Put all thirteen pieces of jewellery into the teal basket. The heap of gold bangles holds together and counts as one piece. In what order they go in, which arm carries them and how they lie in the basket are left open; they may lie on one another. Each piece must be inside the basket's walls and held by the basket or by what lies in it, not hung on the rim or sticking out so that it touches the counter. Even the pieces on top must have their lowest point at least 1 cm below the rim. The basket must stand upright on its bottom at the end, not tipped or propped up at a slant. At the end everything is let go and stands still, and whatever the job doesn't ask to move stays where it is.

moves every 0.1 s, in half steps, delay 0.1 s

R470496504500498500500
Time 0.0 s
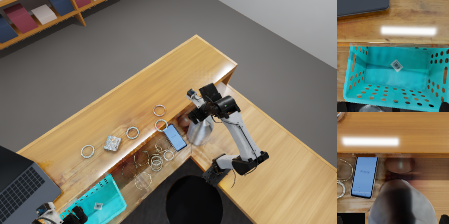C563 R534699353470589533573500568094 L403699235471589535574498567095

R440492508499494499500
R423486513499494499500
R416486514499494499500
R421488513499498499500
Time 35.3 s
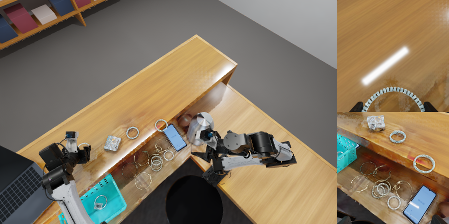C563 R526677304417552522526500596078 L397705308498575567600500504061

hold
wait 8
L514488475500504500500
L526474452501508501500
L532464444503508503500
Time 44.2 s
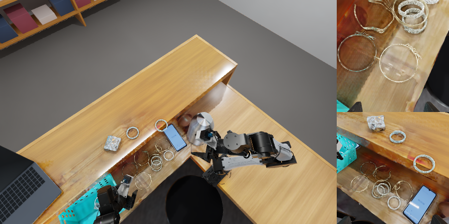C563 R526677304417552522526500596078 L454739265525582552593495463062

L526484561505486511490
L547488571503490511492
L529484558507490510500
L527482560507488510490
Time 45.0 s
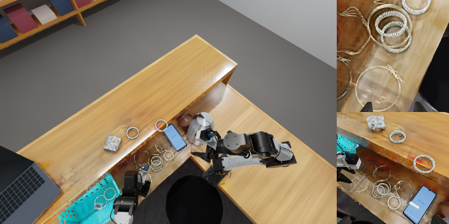C563 R526677304417552522526500596078 L471743277523587544592496461043

L540484564508490509492
L557486576507492507493
L542484560508492506500
L539486557507490507500
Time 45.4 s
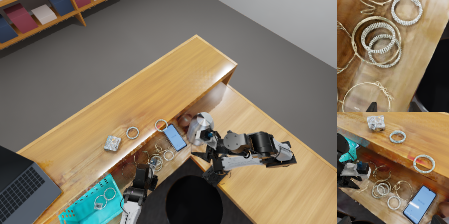C563 R526677304417552522526500596078 L480746283522588541591496460034

L544488560507492507500
L558492572504492507500
L545494552504494507500
L542498549504492507500
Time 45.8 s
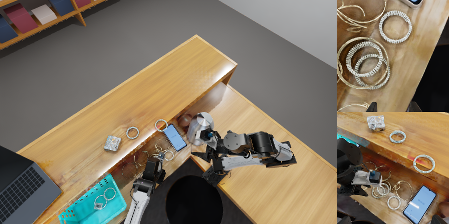C563 R526677304417552522526500596078 L489747290522589540591496458034

L539500549503492509500
L544500557503494509500
L543502550501494507500
L531504537501494507500
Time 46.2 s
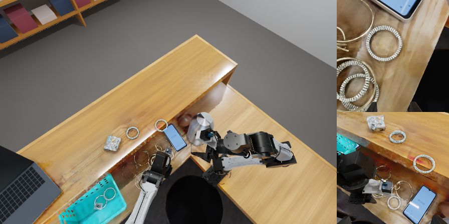C563 R526677304417552522526500596078 L496750296521590537590496458034

L519504534504492507500
L514504531504494507500
L512502530506494506500
L511498528506494506500
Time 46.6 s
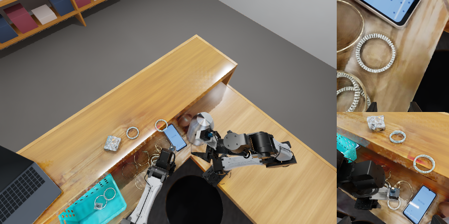C563 R526677304417552522526500596078 L500754299520592534590496457034

L512496527506494506500
L512494527508494506500
L512496527507494507500
L510496524507494507500
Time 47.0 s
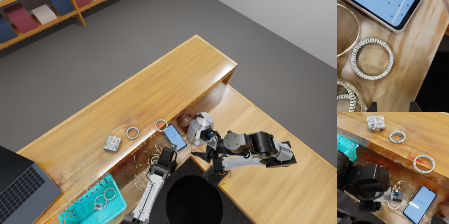C563 R526677304417552522526500596078 L502756300520592533590496457034

L507492524508494506500
L503488520508494506500
L500486520508494506500
L500486520508494506500
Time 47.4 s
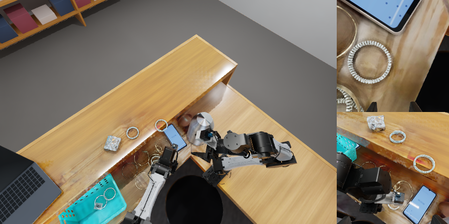C563 R526677304417552522526500596078 L503757301520592533590496457034

L500486520508494506500
L501488516507494504500
L501494510504496501500
L500498506
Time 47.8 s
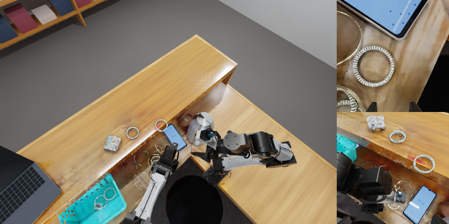C563 R526677304417552522526500596078 L503755303518592536591499458034

L499500504
hold
L501498504
L501498504
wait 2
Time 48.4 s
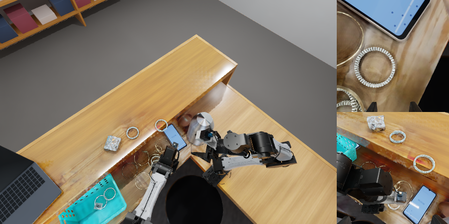C563 R526677304417552522526500596078 L503755303517592537591499459034

hold
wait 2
L507520510
L514540523
L517558531
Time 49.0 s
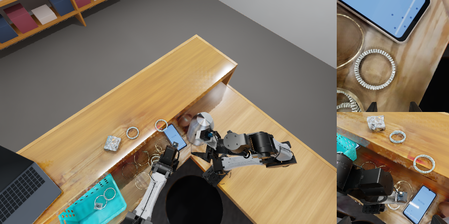C563 R526677304417552522526500596078 L504756305517591537591499459034

L517566531
L514552526
L514536526
L512518521
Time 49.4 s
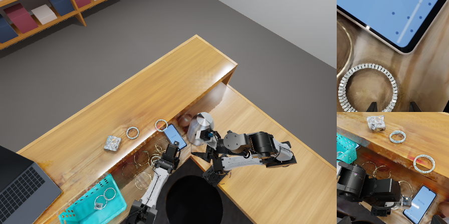C563 R526677304417552522526500596078 L505767308516592535591499459034

L511510517
L508506509
L507506504
L504504501501500501495
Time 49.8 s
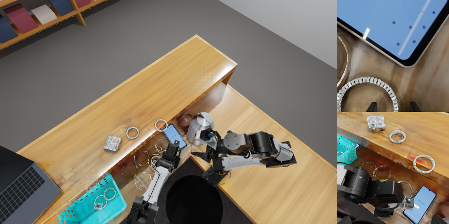C563 R526677304417552522526500596078 L506769311517591537591499459034

L506504500500500500495
L504502499500500500490
L503502500500500500490
L501502499499500501490
